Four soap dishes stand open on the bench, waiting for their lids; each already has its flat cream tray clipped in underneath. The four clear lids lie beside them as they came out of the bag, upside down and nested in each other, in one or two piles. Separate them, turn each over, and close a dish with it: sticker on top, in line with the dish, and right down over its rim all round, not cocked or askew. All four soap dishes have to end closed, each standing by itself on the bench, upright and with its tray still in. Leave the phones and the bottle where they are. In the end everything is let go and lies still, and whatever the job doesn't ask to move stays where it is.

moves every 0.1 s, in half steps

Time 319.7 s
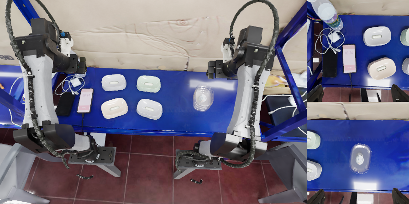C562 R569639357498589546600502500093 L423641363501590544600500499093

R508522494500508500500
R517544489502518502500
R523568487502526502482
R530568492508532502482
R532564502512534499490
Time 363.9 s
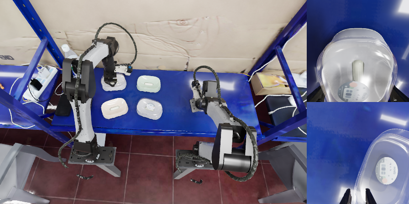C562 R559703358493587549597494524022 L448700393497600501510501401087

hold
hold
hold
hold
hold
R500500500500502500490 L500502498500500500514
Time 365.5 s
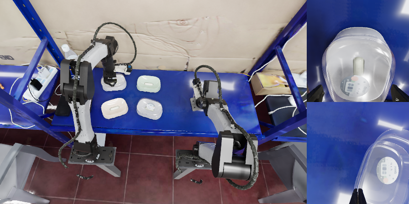C562 R559698359494583555597492523003 L448698393497600504511504401092

R494442502499504514498 L506420504523498485500
R488440503485508525498 L514420497527494476500
R478432507482510531498 L526420494530494468500
R472436502476512539498 L534422494534492462500
R466442496471514544498 L538422494537492456500
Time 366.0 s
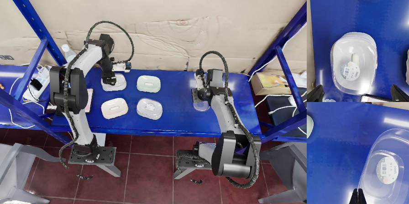C562 R557686362487584553598503519003 L450689389506599515515514402092

R459446492467514546498 L544426495539494452500
R455446493465514548498 L550428497541494449500
R451446493465514548498 L554430501541498447500
R449446491465514550498 L558430501541500447500
R445446491465514550498 L560430502541502445500
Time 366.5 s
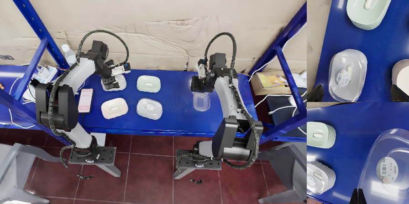C562 R549674365468587538594532506003 L458683382531589533526525407092

R443444491467514550498 L562428502543504445500
R442442493467514550498 L564426502543506445500
R440442496467516550498 L566424502543510445500
R438442496465514552498 L570422502543514445500
R434442496465514552498 L570422500543516445500
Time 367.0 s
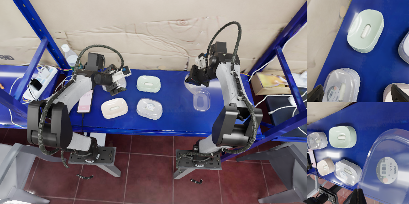C562 R542666367451582529584553490003 L466680377552573545534530411092

R434442496465512552498 L572422498543520445500
R432440498467512552498 L574420496543524445500
R432438500467514552498 L576416497543526447500
R432438500467514552498 L576414495545528447500
R432436502467514552498 L576412495545532449500
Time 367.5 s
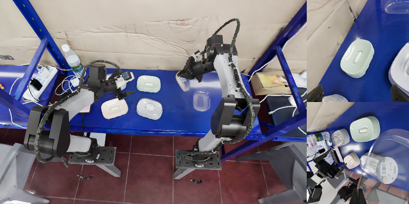C562 R530657370431570520563571469003 L478679372575547547535532412092

R432436502467514552498 L574414494545534449500
R432436504467514552498 L572416496545536453500
R436440506469512550498 L568426496542536457500
R450448509478508541498 L552430499538530466500
R456452509482508537498 L544430499536528472500
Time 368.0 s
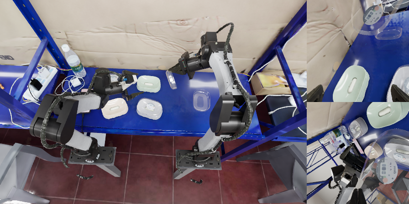C562 R520650371418555516541577451003 L489675371590522538529535411092

R462456508486506533498 L538434500535526476500
R462460506488506531498 L536442498533524478500
R468466502490504527498 L532450498529522480500
R478474497491502521498 L524450499527516484500
R480470495495500518498 L520452501525514486500
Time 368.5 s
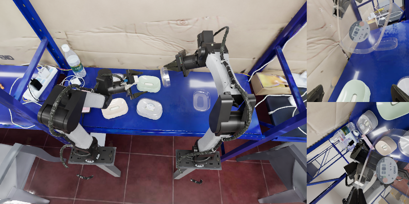C562 R515647373413546516529576442003 L495672370595511530524540411092

R480468493497500518498 L520454503523514489500
R475470489497500520498 L520462505523516489500
R475470487497500520498 L522462507523516489500
R479466489499500518498 L521458509523514489500
R485464491503498514498 L516452507523510491500
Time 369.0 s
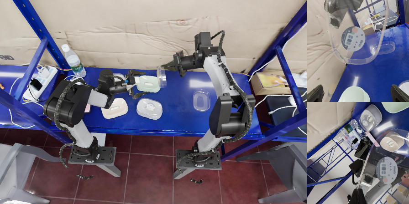C562 R512647374410541516523575437003 L497672370597506525520541411092

R491466490505498512498 L510454507522508493500
R495470488507496510498 L508458508520506495500
R495472486506496508498 L507460510518506495500
R495474486506496508498 L507462510518504495500
R497478488506496506498 L504468508516504495500
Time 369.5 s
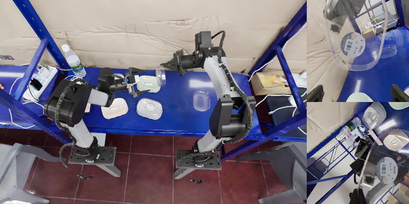C562 R511644373409538517520576438003 L498668371597502523519546413092

R498486492504498506498 L502484504510502497500
R500496496 L500494502
hold
hold
L500504502
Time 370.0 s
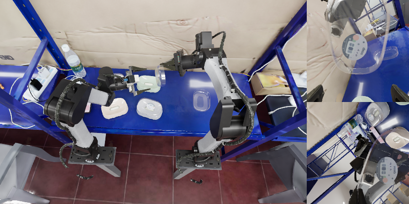C562 R511643372408536516519577440003 L499667371598501522519549415092

hold
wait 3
L514504507500502502500
L529508514502506502500
L541512518
L545516515
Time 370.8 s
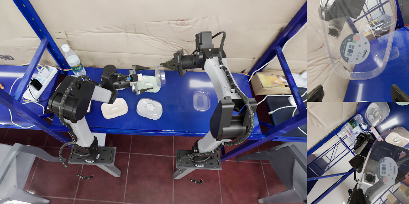C562 R511643372408536516519577440003 L502667373598501519516550415092

L541506508
L538496506
L526482500
L518476497498494500500
L507468490496494500500
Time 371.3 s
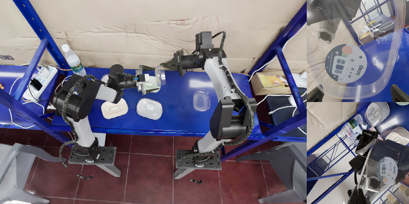C562 R511643372408536516519577440003 L510668372599501516513549414092

L505450482
L503440476
L502444472
L501460478
L499474482494496502500
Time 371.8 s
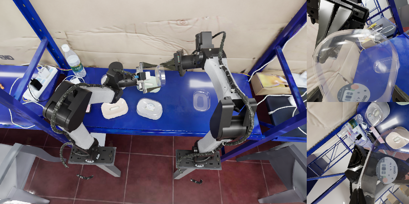C562 R511643372408536516519577440003 L511657368599500517514551415092

L499488490494496502500
L498492494494496502500
L498496496
L496494498
L496490496
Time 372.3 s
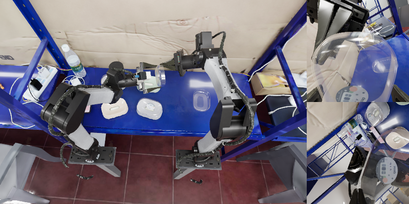C562 R511643372408536516519577440003 L511657368598501517514549414092

L498490496
L498490496
L498496498
L498502498
L500504500
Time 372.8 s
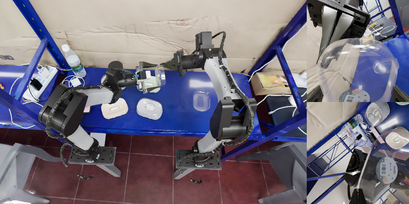C562 R511643372408536516519577440003 L511656367598501518515550415092

hold
hold
hold
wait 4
L500502498500500500484
L500502498500500500484
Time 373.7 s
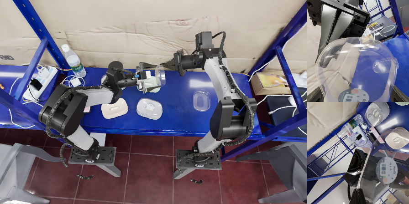C562 R511643372408536516519577440003 L511656367598501519515549414088

L498500500500500500489
L498500500500500500489
L500500500500500500489
R500500500500498498516
R500500500500498500516
R498498500500500500513
R498498502
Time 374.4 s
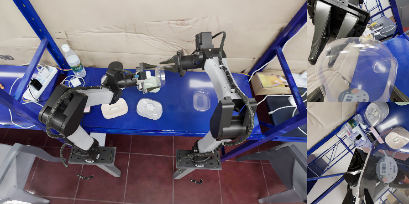C562 R511643372408536516520577440017 L511656367598502519515549414088

hold
R500498504
R508498506 L494498500
R516498507 L490498499
R535498508 L480498495
R553502513 L472498494
R561512508502496494500 L457500493496498506490
R556520499505492488500 L451502491493496514490
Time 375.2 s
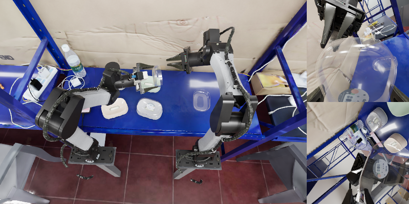C562 R519642375410538519521579442017 L507655366598503521517548414088

R547530485511486479500 L447508487487494525490
R549538479516486473500 L445520483482494531490
R551550477520486465500 L441536485476492537490
R555558477524486461500 L439540488472492542490
R555562477526486458500 L437542486471490546490
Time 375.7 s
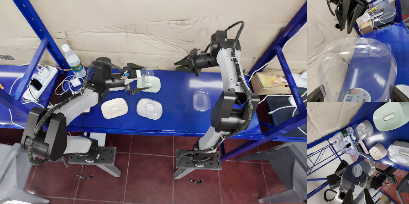C562 R528647374416551520538581456017 L495656364594522527515543411088

R555564475527486456500 L437546482471488546490
R552566471527486456505 L435550478469488548490
R552558471531486456505 L433554478469488548490
R551556475533486456500 L433552478469488548490
R553558479535486454500 L432550476471488546490
